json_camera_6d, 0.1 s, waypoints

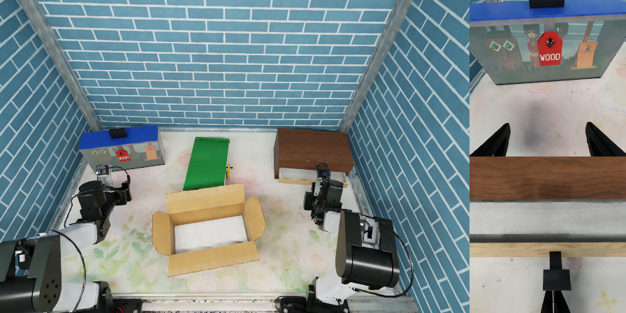R 295 141 969, 4 -19 98, 100 8 -2, 0. L -419 97 908, -12 -43 89, 99 -8 10, 75. Camera 875, 2 -64 -77
{"right": {"position": [0.295, 0.141, 0.969], "rotation": [0.071, -0.979, -0.190, 0.997, 0.077, -0.024], "gripper": 0.000}, "left": {"position": [-0.419, 0.097, 0.908], "rotation": [-0.028, -0.898, -0.438, 0.992, -0.077, 0.095], "gripper": 0.075}}

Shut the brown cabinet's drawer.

{"right": {"position": [0.299, 0.109, 0.970], "rotation": [0.054, -0.966, -0.253, 0.998, 0.063, -0.031], "gripper": 0.000}, "left": {"position": [-0.418, 0.097, 0.908], "rotation": [-0.036, -0.895, -0.445, 0.992, -0.084, 0.090], "gripper": 0.076}}
